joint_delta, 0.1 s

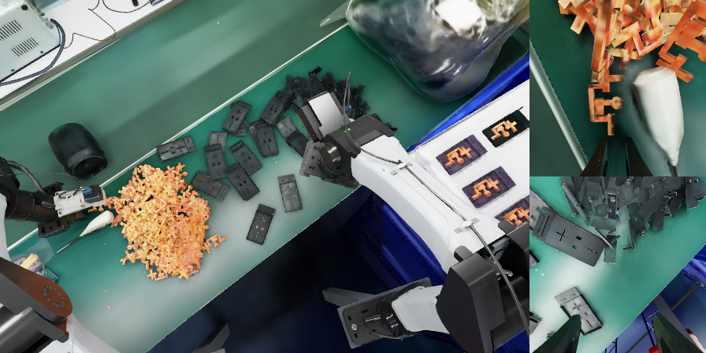R joints 10 96 68 -55 7 44, 318 -193 88, 14 -10 -99, -56 -83 1, 67. L joints 23 136 108 -69 13 113, 408 357 14, -2 -26 -96, -100 -1 2, 18. Camera 152 -2 779, 27 -8 -96, -31 -95 0

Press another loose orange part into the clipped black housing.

R500500500500500500501 L490496513486506491501
